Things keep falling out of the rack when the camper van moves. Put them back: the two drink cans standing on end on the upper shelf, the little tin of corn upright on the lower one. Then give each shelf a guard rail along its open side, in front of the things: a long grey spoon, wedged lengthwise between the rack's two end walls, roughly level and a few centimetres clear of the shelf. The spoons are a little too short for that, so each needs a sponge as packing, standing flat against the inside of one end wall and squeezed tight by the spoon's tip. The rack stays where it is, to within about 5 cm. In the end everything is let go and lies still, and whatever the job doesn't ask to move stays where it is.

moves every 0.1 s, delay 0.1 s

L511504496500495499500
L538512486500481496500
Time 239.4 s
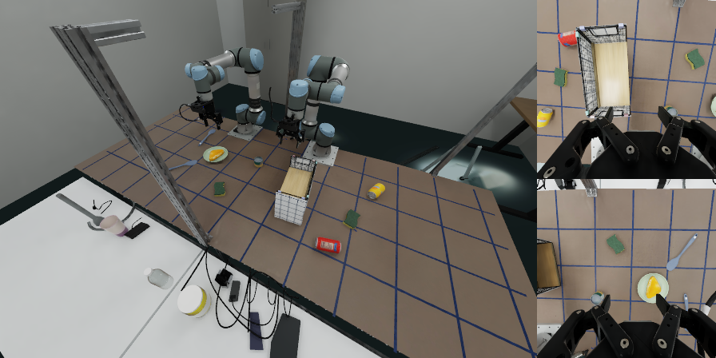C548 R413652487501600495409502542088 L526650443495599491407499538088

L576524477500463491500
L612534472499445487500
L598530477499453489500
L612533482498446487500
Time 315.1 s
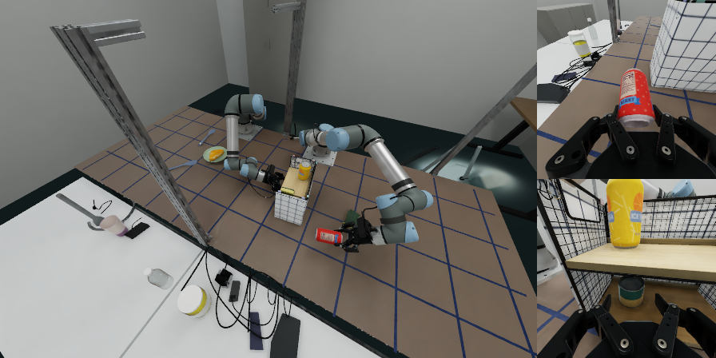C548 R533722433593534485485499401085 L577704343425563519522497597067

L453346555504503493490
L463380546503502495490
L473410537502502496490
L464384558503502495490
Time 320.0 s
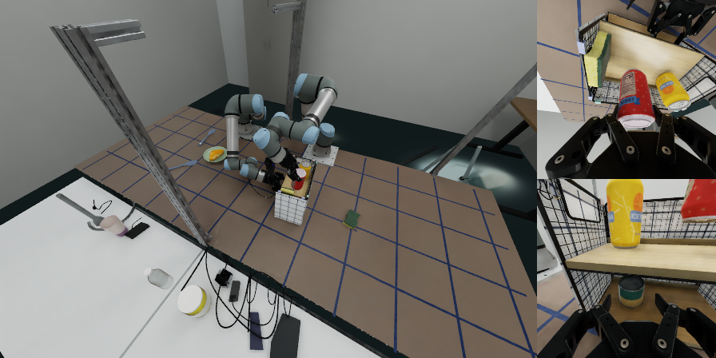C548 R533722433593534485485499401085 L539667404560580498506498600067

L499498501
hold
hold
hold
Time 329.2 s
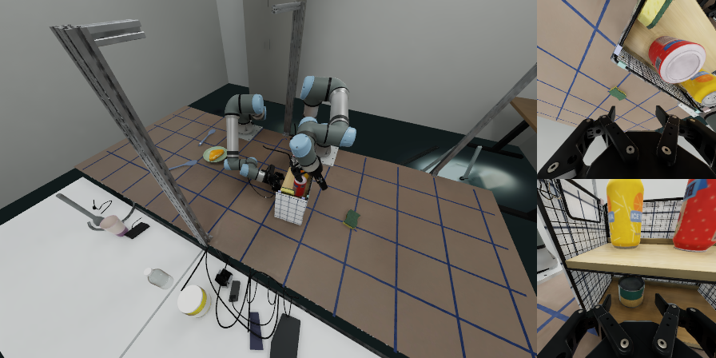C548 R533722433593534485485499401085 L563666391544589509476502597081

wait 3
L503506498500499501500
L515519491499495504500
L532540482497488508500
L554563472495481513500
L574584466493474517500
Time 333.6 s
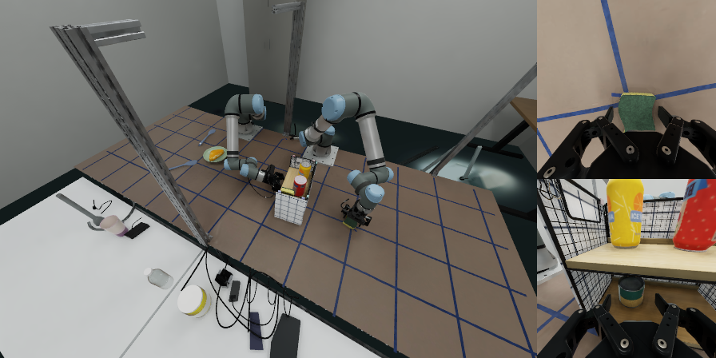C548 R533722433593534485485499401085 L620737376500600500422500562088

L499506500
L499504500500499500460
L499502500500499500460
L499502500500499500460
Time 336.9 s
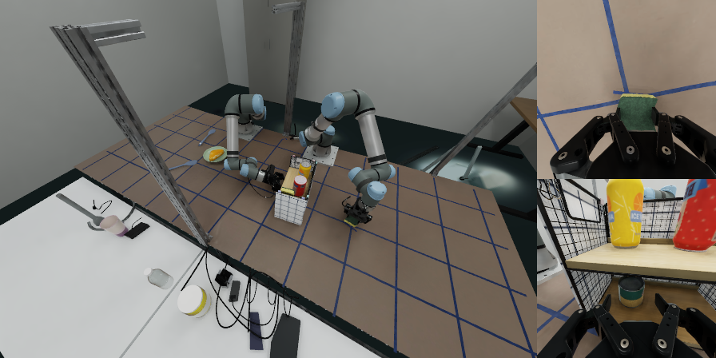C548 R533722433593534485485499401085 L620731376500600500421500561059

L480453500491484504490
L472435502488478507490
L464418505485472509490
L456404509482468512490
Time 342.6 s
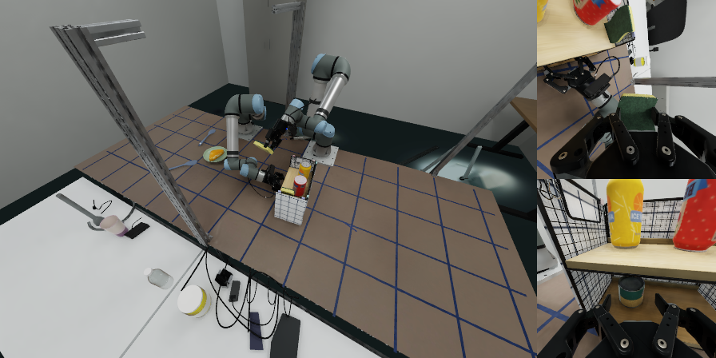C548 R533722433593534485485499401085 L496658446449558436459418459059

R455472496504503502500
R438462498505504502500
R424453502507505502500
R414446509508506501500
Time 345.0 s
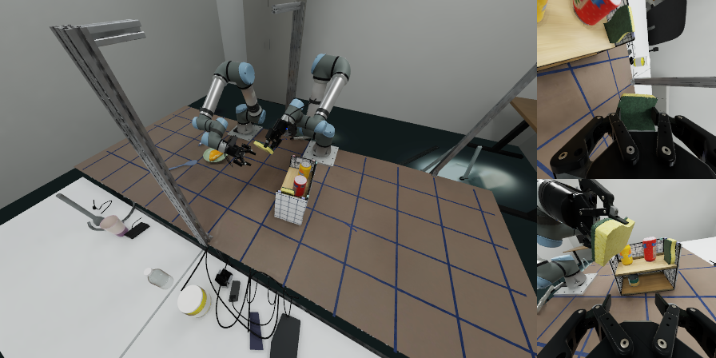C548 R477683452591536479470519406085 L496658446449558436459418459059

R490453511517513497500
R488444515520516496500
R488439518523517495500
R488437521524518494500
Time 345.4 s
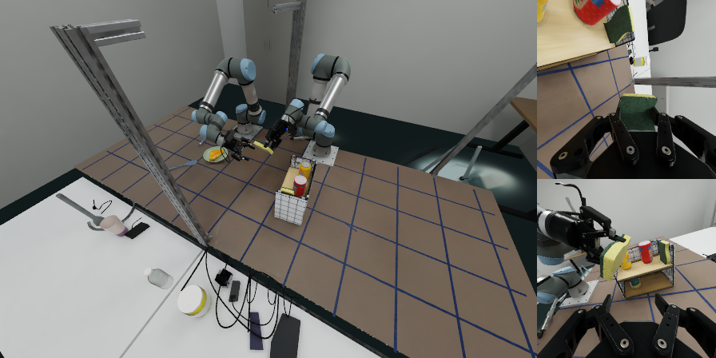C548 R475672454589537474462531413085 L496658446449558436459418459059

R490439522523518493500
R491445521522517493500
R493454519518515494500
R495465515514511495500
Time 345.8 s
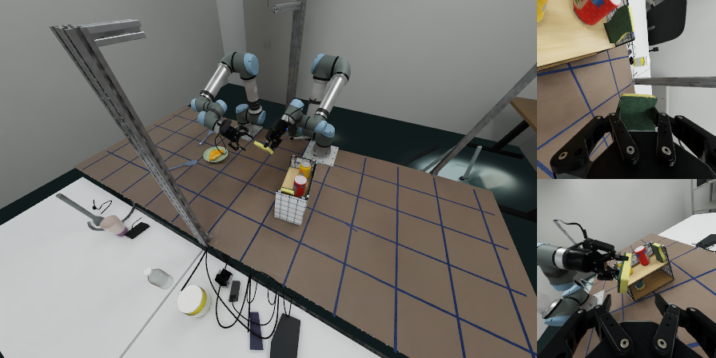C548 R472658459587538469452549427085 L496658446449558436459418459059

R497477510509507497500
R499487506505504498500
R500493503503502499500
R500497501
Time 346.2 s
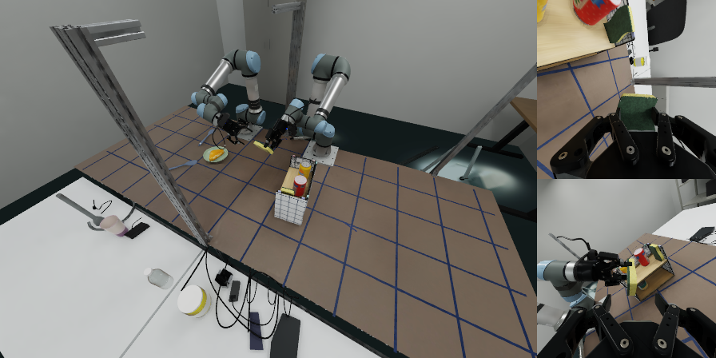C548 R472651462586539466449557435085 L496658446449558436459418459059

hold
hold
hold
hold
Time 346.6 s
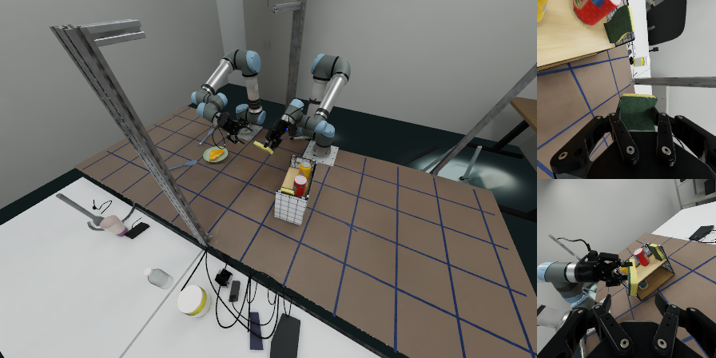C548 R472651462586539466449558436085 L496658446449558436459418459059

R505502497499500500471
R510505494499500500471
R514507492499500499471
R517509492
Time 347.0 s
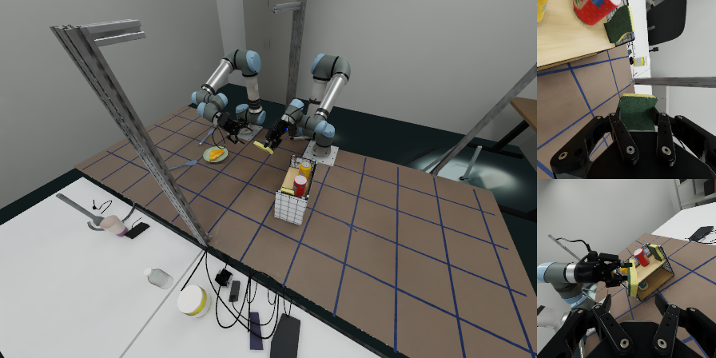C548 R472651462585539465448557436078 L496658446449558436459418459059

R517509492499500499486
R516509493
R515508493
R513508494
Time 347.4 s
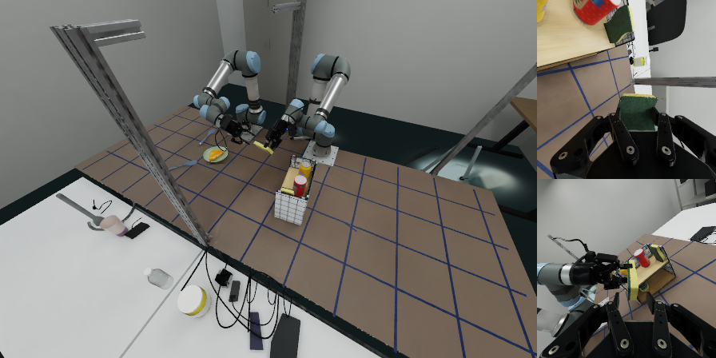C548 R476652460586538465449557436056 L496658446449558436459418459059

R512507495
R511507495
R510506496
R510506496500501499500
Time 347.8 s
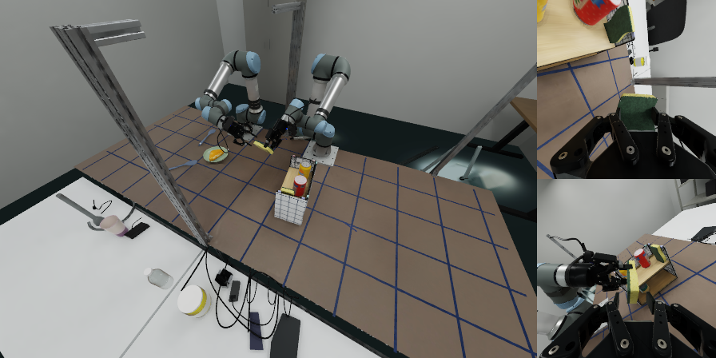C548 R479654458586538465449557436056 L496658446449558436459418459059

R509505496
R508505497
R507504497
R506504498
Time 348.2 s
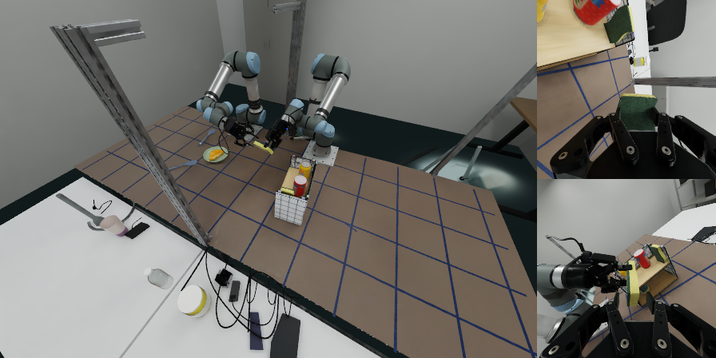C548 R480655457586537464448557436056 L496658446449558436459418459059

R505504498
R505504498
R505504499
R505503499
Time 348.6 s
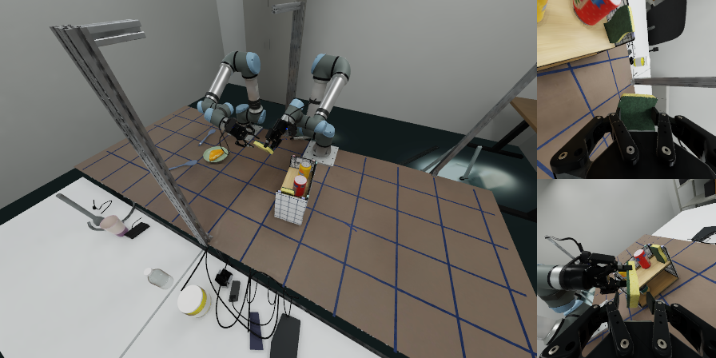C548 R481655457586537464448557436056 L496658446449558436459418459059

R504503499
R504503499
R504503499
R505503499
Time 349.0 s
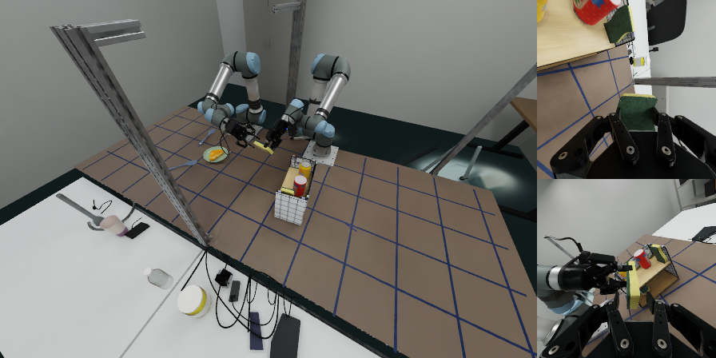C548 R482656456586537464448557436056 L496658446449558436459418459059

R505504499
R505504499
R505504499
R505504499
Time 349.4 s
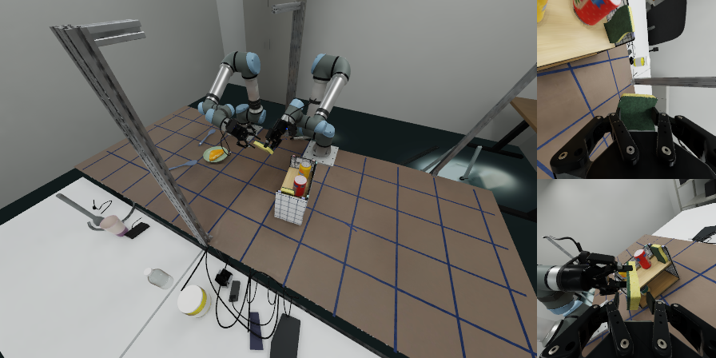C548 R483656456586537464448557436056 L496658446449558436459418459059

R505504499
R504503499
R503503499
R502502500499499500460
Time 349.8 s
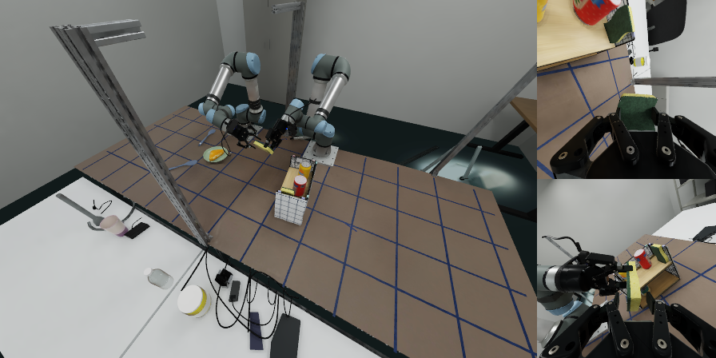C548 R484656456586537464448557436056 L496658446449558436459418459059

R501502500499499500460
R501502500499499500460
hold
R501501500500500500460
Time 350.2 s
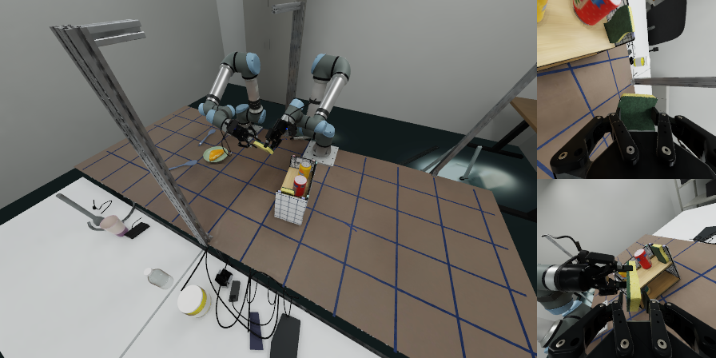C548 R484657456586537464449557436034 L496658446449558436459418459059

R501500500500500500475
R500500500500500500485
R500500500500500500485
R500500500500500500486
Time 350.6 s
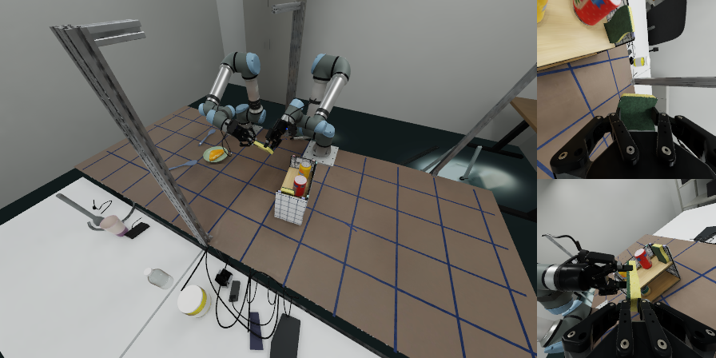C548 R484657456586537464449557436015 L496658446449558436459418459059

R500500500500500500486
R500500500500500500486
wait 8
L500500500500500500521
L500500500500500500521
L500500500500500500521
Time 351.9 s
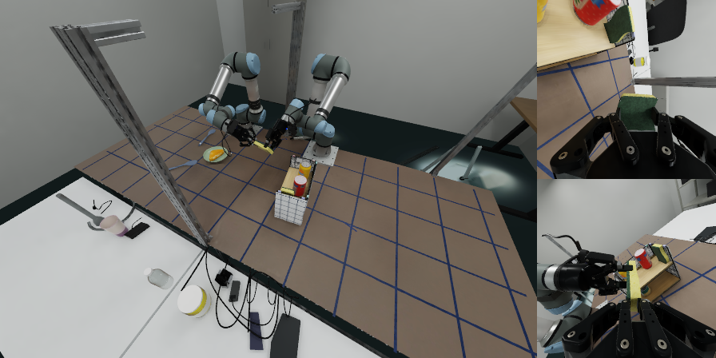C548 R484657456586537464449557436015 L496658446449558436459418459059

L500500500500500500521
L500500500500500500521
L500500500500500500508
hold
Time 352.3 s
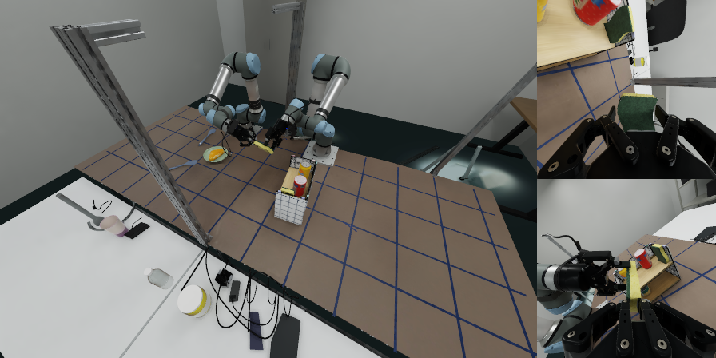C548 R484657456586537464449557436015 L496658446449558436459418459079

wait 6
L503496504
L507493508
L510489511
L512487514
L513486515
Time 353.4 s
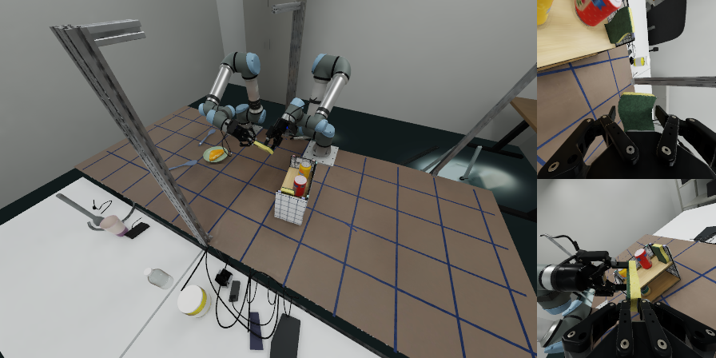C548 R484657456586537464449557436015 L497657448449558436459418459080

L513486515
L513486515
L511487513
L508491510
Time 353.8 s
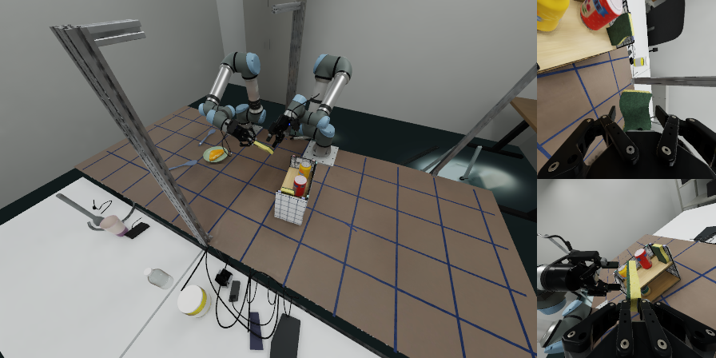C548 R484657456586537464449557436015 L500654451449558436459418459080

L506494506
L503496503
L502498502
hold
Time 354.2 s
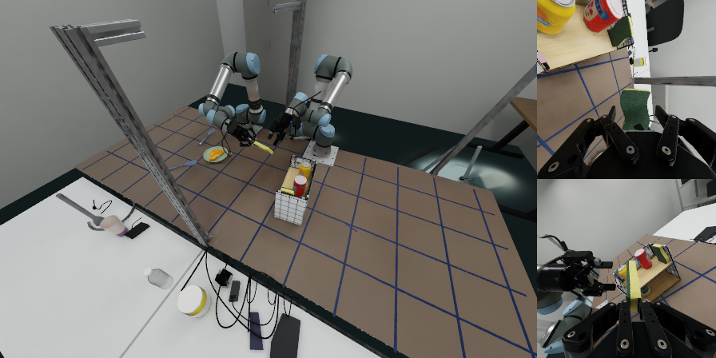C548 R484657456586537464449557436015 L501652453449558436459418459080

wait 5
L503499494
L509495481
L520489462501500499500
L533480443502501498500
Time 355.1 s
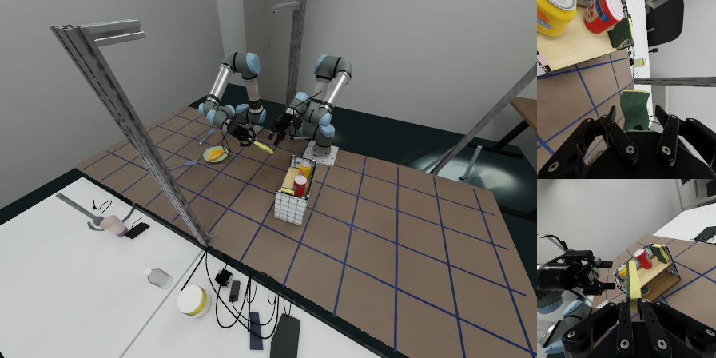C548 R484657456586537464449557436015 L502652452449558436459419459080

L549471427
L563463418
L573457417500500500500
L577454423499500502500
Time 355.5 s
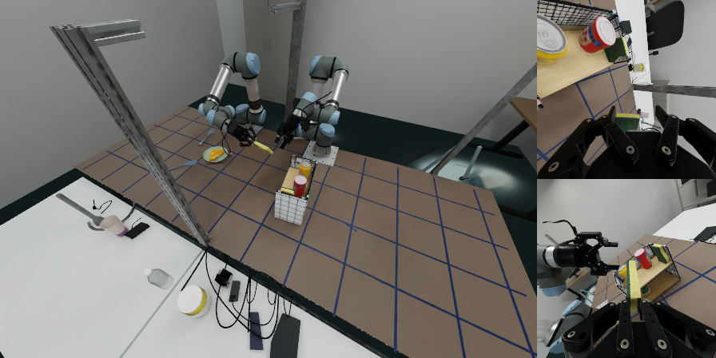C548 R484657456586537464449557436015 L513646436450560438457420458080

L573455435498500503500
L559463452498500503500
L540474469
L524483483
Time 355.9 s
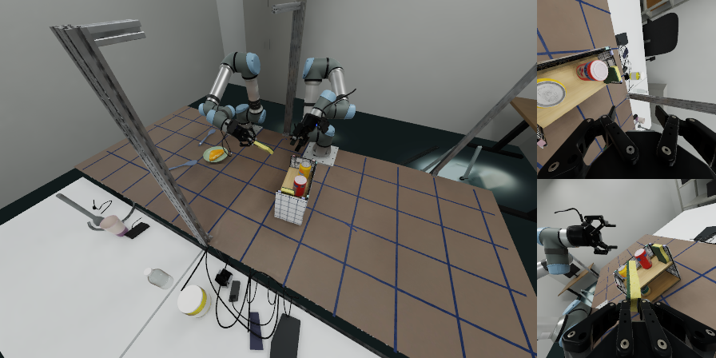C548 R484657456586537464449557436015 L529636420449558437458419459080

L512490491
L506495496
L502497498
L501498499
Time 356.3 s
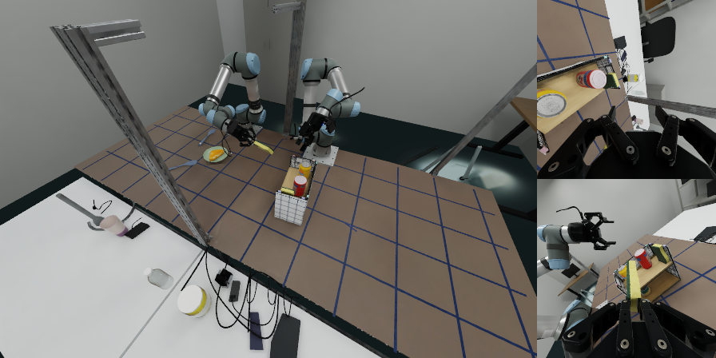C548 R484657456586537464449557436015 L534634417448558437459418459080

hold
hold
hold
hold
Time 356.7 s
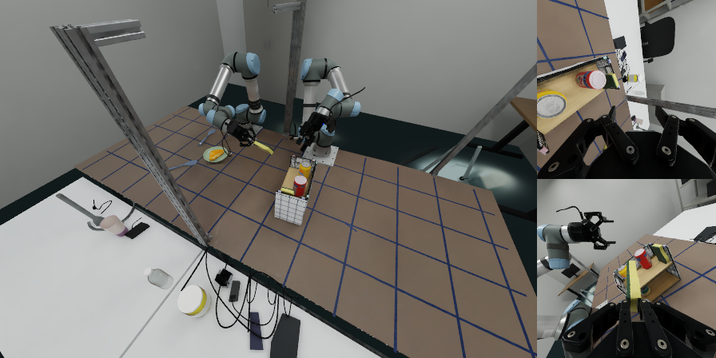C548 R484657456586537464449557436015 L534633416448557437459418459080

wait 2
R500504496
R499515484496499503490
R498532467492497507490
R498553448486495511490
R500575432481494515490
R503595420477493518490
